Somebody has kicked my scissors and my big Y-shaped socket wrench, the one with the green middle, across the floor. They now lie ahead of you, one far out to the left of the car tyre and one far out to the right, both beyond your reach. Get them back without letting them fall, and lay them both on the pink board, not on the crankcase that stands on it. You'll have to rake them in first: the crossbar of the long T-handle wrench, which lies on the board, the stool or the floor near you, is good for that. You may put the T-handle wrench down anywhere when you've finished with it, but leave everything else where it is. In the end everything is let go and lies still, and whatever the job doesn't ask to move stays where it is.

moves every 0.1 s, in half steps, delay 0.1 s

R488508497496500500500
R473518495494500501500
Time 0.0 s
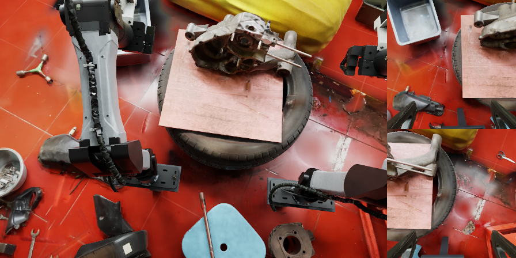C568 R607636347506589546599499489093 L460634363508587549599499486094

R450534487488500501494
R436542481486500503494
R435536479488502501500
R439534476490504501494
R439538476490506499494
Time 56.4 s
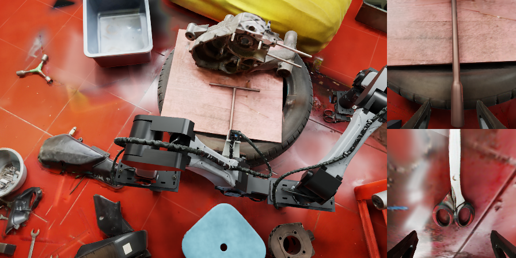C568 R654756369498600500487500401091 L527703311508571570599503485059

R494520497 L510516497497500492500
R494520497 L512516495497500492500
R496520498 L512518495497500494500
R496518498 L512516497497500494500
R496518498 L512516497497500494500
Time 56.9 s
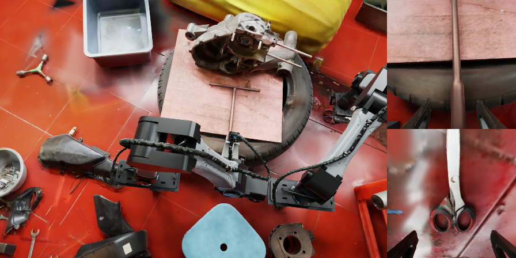C568 R654758368498600500487500401091 L527707310508571570599503485059

R496518500 L512516497497500494500
R498518502 L512520497497500494500
R498516502 L510516497497500494500
R498516504 L510514497497500494500
R501516506 L512512497497500492500
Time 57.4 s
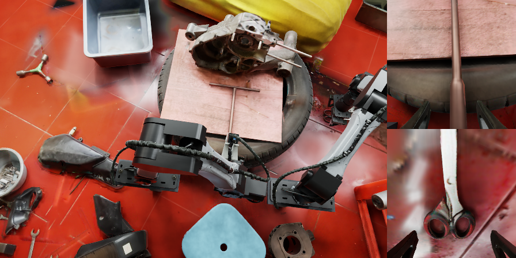C568 R653761367497600499487499401091 L527710310508571570599503485059

R501516508 L512510497497500494500
R503518510 L510508497497500494500
R505516512 L512504497497500494500
R505514513 L510502497
R505516512 L510502497
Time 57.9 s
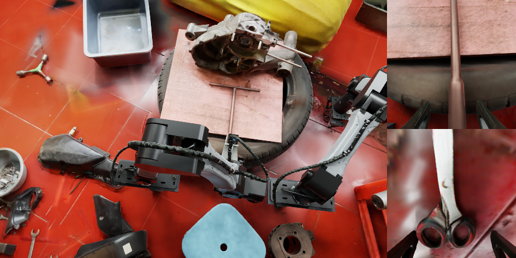C568 R653764367497600499487498401091 L527711310509571570599503485059

R503522508 L510502497
R501524506 L508502497
R498530502 L504502498
R496536498
R500500500 L500500500
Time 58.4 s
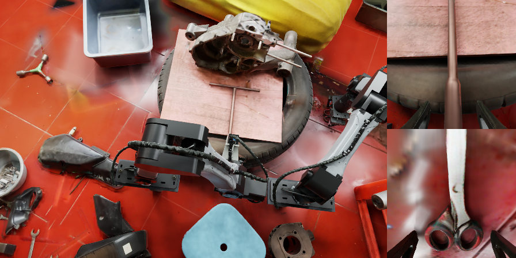C568 R654765369498600501487501401091 L528711310510571570599500485059

R500500500500500500500 L500500500
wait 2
R498502498500500500495 L500500500500500500495
R498502498500500500495 L500500500500500500495
R498502498500500500492 L500500500500500500492
R498502498500500500492 L500500500500500500492
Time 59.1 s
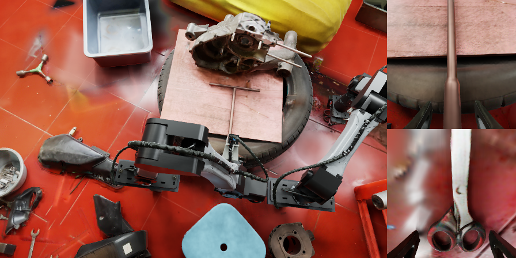C568 R655765369498600502487501401086 L528711310511571570599500485053

R498502498500500500492 L500500500500500500492
R498502498500500500492 L500500500500500500492
R498502498500500500492 L500500500500500500492
R498502498500500500492 L500500500500500500492
R498502498500500500492 L500500500500500500492
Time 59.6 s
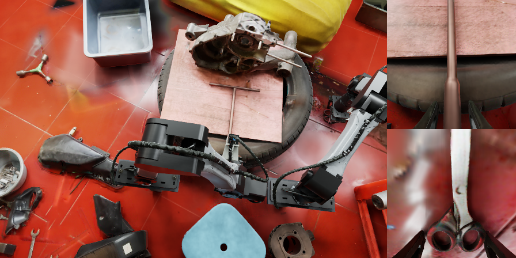C568 R655765369498600502487501401072 L528711310511571570599500485038

R498502498500500500492 L500500500500500500492
R498502498500500500492 L500500500500500500492
R498502498500500500492 L500500500500500500492
R498502498500500500495 L500500500500500500492
R498500498500500500495 L500500500500500500492
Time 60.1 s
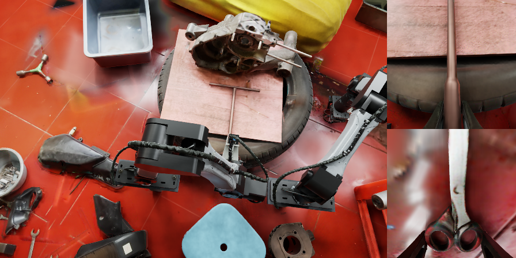C568 R654765369498600502487501401066 L528711310511571570599500485023

R498502498500500500506 L500500500500500500492
R498502498 L500500500500500500492
L500500500500500500492
L500500500500500500495
L500500500500500500506
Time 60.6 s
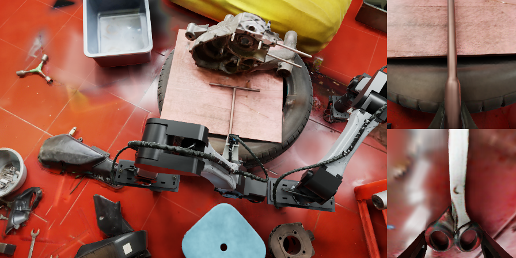C568 R654765369498600502487501401066 L528711310511571570599500485018

R500490500 L500478500
R498482498 L500456502498500500500
R498456498 L501418508496500500500
R500432500 L505384513496500500500
R503408506 L509360531498500500500
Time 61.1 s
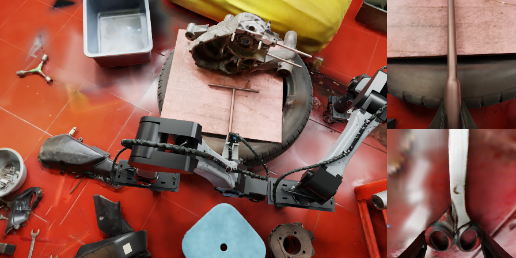C568 R653765367497600500487500401066 L528707309510574567599500485018

R512386517 L507356544
R519396526508500495500 L499370550505504506500
R519420526508500495500 L496382553507504507500
R514448519506500495500 L495398551507504507500
R510462515 L499406550507504505500
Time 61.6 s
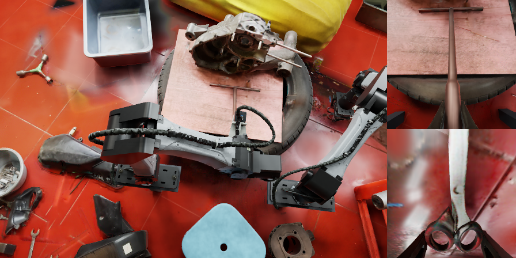C568 R653755367496600499487499401066 L530686315510578562599498487018

R512462517506500497500 L501414548508504501500
R512462519506500495500 L503418546508504499500
R514462519506500495500 L504424542510504497500
R514466521506500495500 L508428537510504495500
R512476519506500495500 L507438529511502493500
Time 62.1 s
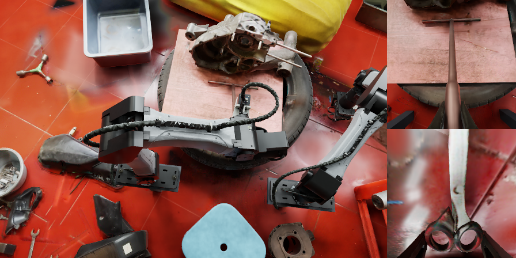C568 R653752367496600499487499401066 L530678322507580560599503486018

R507490511 L509440527511502491500
L509442527511502491500
R500504500 L509440529511500491500
R500504500 L509440529511500489500
R500504500 L511440529511500489500
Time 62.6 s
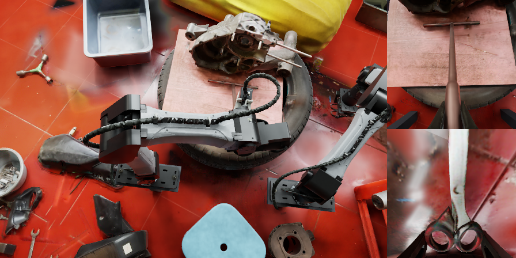C568 R654750369498600501487501401066 L530675324506581559599504484018

R500504500 L511440531513500489500
R500504500 L511444527513500489500
R500504500 L510448523513498487500
R500504500 L510452521513498487500
L510452519513498487500
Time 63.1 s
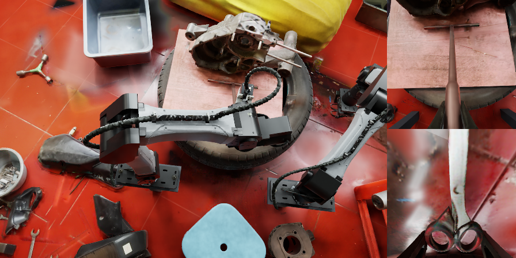C568 R654750369498600501487501401066 L530673325506581558599505484018

L510452519513498487500
L510452519513498487500
L510456519513498487500
L508466515513498491500
L503480514512498495500
L501490510508498499500
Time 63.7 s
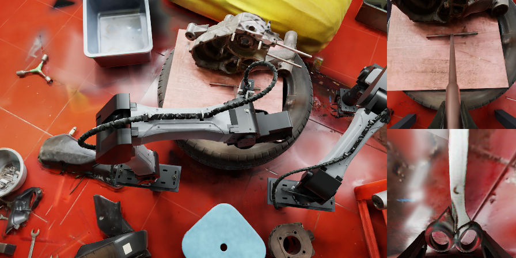C568 R654750369498600501487501401066 L531668327509579560599500484018

L501496506
R498504498 L502498504
R498504498
R498504498
R498504498
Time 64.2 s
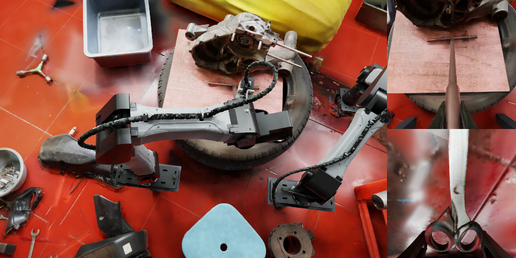C568 R655750369498600502487501401066 L531667328509577563599501485018

R498504498
R498504498
R498504498
R498504498
R498504498
R500504496
R500504496
R500504496
R500502496
R500502496
R491488493498500502490 L500502500500500500490
R485474490496500502490
R472448483494500501490 L500490500
R461422478492500501490 L500480500
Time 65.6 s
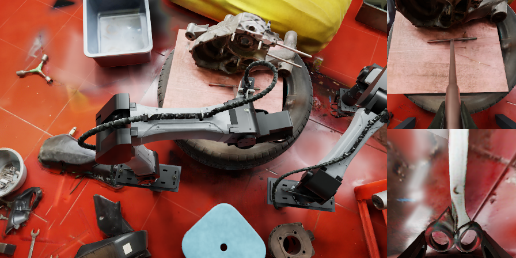C568 R654750368498600501488500401066 L531667328509577563599500485018

R462398482494500499490 L498470500
R466366485497500494490 L476450501496504502490
R461350476497502492490 L454434501494508505490
R456360464495502494490 L428436502491514507490
R456376460493502495490 L411444497487518505490
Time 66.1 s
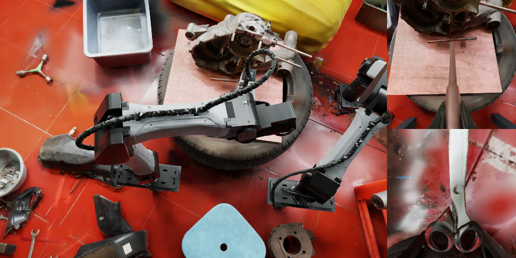C568 R646733365499600497489496401066 L530658329512577563599498484018

R455396458494504497490 L405458494483522508490
R466430463492504499490 L432482489485520510490
R460432462494502499490 L436496489483522514490
R454428463 L437502491481522514490
R443416458496500496490 L423498494481522512490
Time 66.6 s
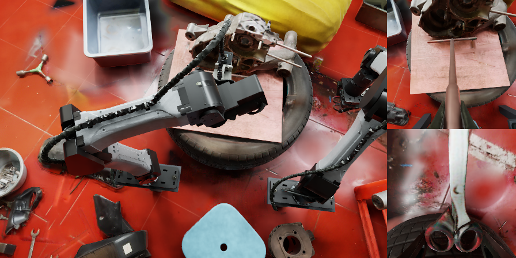C568 R639718360501600494489494401066 L514648332514579559598500478018

R457424470 L440498488485520508490
R453430471497500494490 L443500490485520510490
R444440464496500496490 L443506496485520512490
R429440455494498499490 L432504505483516512490
R446446464 L451500497487516507490
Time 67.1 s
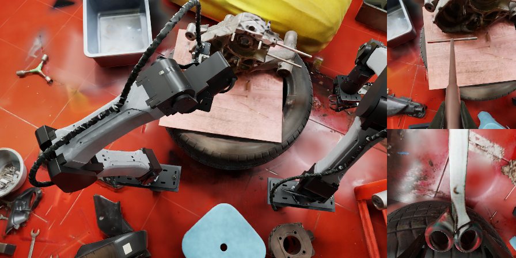C568 R629708356503600493492493401066 L498646335509583555597506475018

R444450466498498498490 L458498498488514505490
R438458464498498498490 L460494504490512503490
R419460458494494499490 L450490517492506503490
R436464469 L465490512496506498490
R437468471498496500490 L467490514496504498490
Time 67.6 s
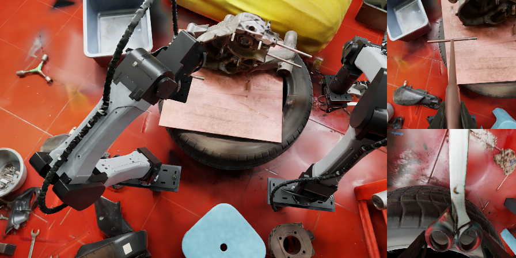C568 R616701353504600491498491400066 L482645339497586551597515480018

R434474469496496500490 L466490520496502498490
R418476463496492500490 L455488531498494500490
R435476471498494500490 L474492525
R435478473498494502490 L477496529500498498490
R433482473498494502490 L468496536502492498490
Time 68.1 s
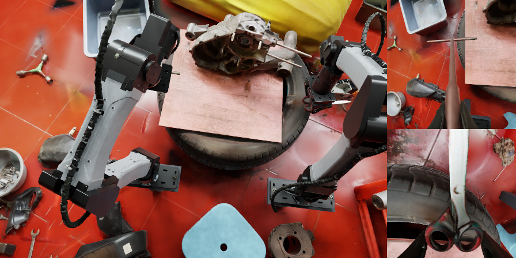C568 R602699351505599490506490401066 L470643343487586549597522488018

R416486471496492504490 L451494547504484500490
R433486473496494504490 L472492543506492497490
R433486477498494504490 L473492549510492497490
R429488475498494504490 L466490556512488497490
R415490475499490506490 L448490564514482499490
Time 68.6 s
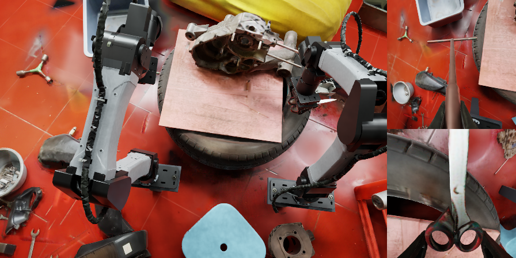C568 R589698350506599490515489402066 L458644348475587543596528500018

R431488477499494506490 L467490554514488497490
R435488479501496506490 L466494556514490499490
R432490481501496506490 L460494559516488498490
R416490483503492508490 L443498568516480498490
R432490485501494508490 L460494561516486498490
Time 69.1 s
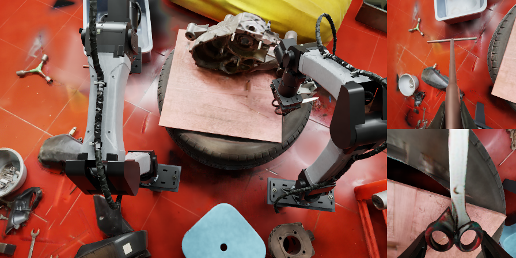C568 R574699348506599491524490404066 L445645354465586537594532515018

R433490491503494508490 L460496563518488498490
R429490497505494510490 L454496563520488498490
R414490501507492509490 L439500569522482498490
R430494501505494510490 L458498563520488498490
R434498501503496510490 L459500565520490498490
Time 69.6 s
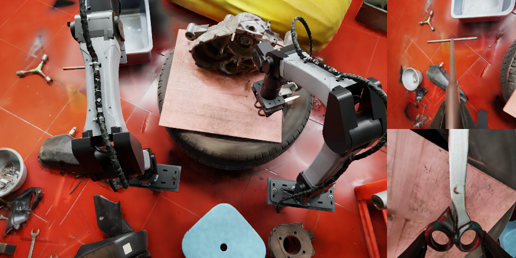C568 R559698347505600494534493406066 L433649360457585531589535528018

R436500501503498510490 L453502567522490498490
R424500502505494510490 L437506573524484497490
R436498499505496510490 L455502565522490498490
R454510499503498508490 L457504567524492499490
R470522501503502508490 L453504567526492499490
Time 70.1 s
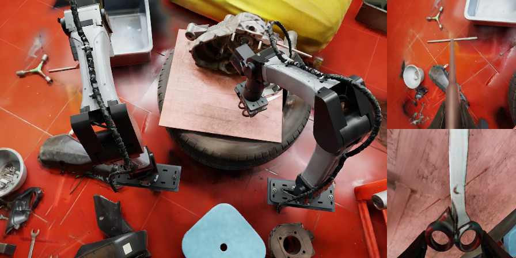C568 R546699347502600498540497408066 L422653366452584526585536538018

R470534501501502506490 L437510573526488499490
R476528497 L453508565524492499490
R485532492 L455510569524494499490
R495534488 L451510570528494499490
R499538488 L438516575530490499490
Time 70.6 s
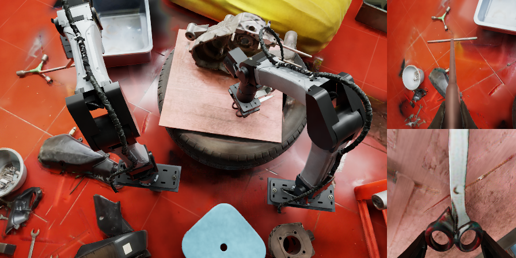C568 R542704349500600500540500408066 L411659372449583524581536547018

R499530488 L451510568528494497490
R499520490 L455510571528496497490
R499512490 L454510575532496499490
R499512488 L442516583534494498490
R501512486 L455510573532496497490
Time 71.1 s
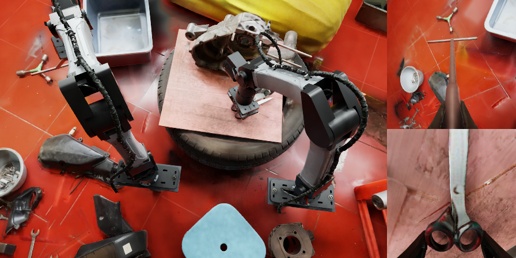C568 R542708349500600501540501408066 L400667377447582521576535554018

R501510486 L455514573532496497490
R502508486 L456514575536498496490
R502506484 L444522582538496498490
R502506484 L455512573536498498490
R502504486496500502507 L456514575536500498490
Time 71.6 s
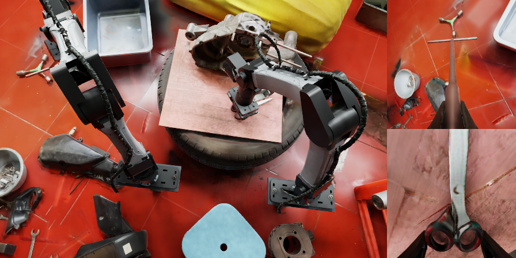C568 R542710349500600500540500408066 L390676383446581521573533560018

R499500492 L454514579538500498490
R499498494 L443520587540500498490
R500498496 L454510577538500498490
R500496496498500502527 L453512573538502500490
R502492496498500500527 L452512576540502500490
